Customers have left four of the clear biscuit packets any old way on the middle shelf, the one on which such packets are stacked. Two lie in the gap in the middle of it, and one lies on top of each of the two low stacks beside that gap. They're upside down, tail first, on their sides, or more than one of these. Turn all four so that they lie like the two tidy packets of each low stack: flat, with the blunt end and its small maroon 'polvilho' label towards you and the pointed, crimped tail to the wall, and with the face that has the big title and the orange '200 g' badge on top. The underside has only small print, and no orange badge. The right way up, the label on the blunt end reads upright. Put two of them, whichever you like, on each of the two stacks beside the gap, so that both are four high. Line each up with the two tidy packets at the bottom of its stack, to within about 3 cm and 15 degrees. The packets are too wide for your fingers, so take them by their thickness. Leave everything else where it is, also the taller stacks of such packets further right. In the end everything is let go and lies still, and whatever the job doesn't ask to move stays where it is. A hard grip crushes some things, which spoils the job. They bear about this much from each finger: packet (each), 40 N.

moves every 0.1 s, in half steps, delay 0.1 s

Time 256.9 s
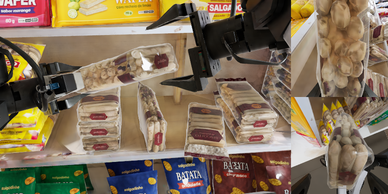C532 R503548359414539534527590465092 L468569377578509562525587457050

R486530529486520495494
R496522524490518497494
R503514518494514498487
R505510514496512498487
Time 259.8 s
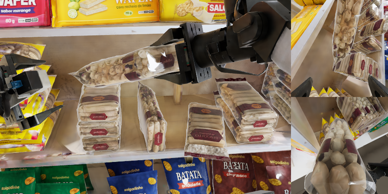C532 R504555369420539546521589460051 L452566367566513574535581454090

R552550538508518503500 L476488492500486502500
R554548538510518503500 L488494499504494504500
R557550540512518505500 L494500502
R540538525508512503500 L496500502
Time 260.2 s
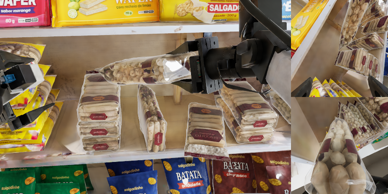C532 R513562377426534558514592464051 L449564365561515578539580455090

R541538523506512502500 L496500502
R548538525508514505500
R564546534510518505500
R547542521504512504500
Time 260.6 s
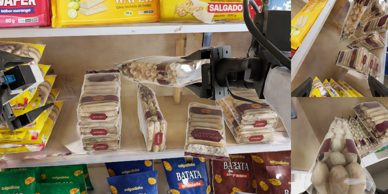C532 R522567383432528567510595470051 L448564365560515579538581456090

R547540519502512504500
R555540524506512504500
R568546531508518503500
R549544519500512504500
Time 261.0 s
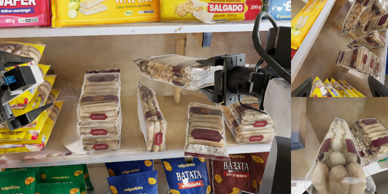C532 R531571389438522575506597476051 L448564365560515579538582457090

R549544513500512504500
R559540516504514504500
R573546521506518504500
R551542513500514506500
